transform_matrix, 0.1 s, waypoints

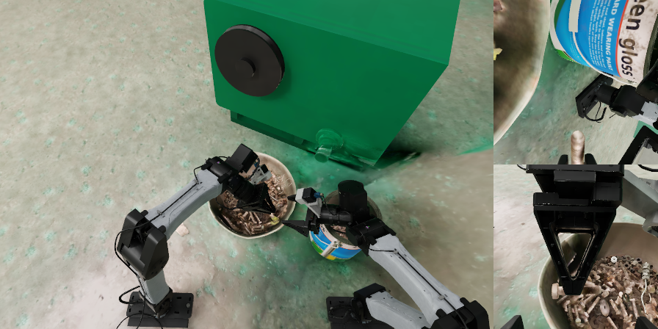R 239 -77 227, 24 91 -35, 97 -26 -2, 78. L 247 -24 208, -24 -72 -66, -15 -64 75, 13. Camera -81 43 974, 54 1 -84, 2 -100 0
right matrix: 0.112 0.965 0.235 0.239 0.336 -0.260 0.905 -0.077 0.935 -0.022 -0.353 0.227; gripper: 0.078
left matrix: 0.961 -0.145 -0.236 0.247 -0.273 -0.644 -0.715 -0.024 -0.048 0.751 -0.658 0.208; gripper: 0.013

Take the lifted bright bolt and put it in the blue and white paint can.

right matrix: 0.112 0.964 0.241 0.239 0.337 -0.265 0.904 -0.077 0.935 -0.020 -0.354 0.226; gripper: 0.079
left matrix: 0.960 -0.157 -0.233 0.246 -0.279 -0.629 -0.726 -0.025 -0.032 0.762 -0.647 0.214; gripper: 0.000
